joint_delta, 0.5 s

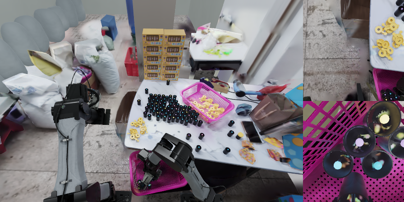R joints 55 128 52 -15 -12 -93, 141 30 -132, -18 10 -98, 54 84 -1, 27. L joints 14 76 99 -83 7 12, 276 276 318, 50 1 -87, 0 -100 0, 92. Camera -96 19 846, 68 2 -74, 3 -100 0

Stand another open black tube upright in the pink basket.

R518530505527495523489
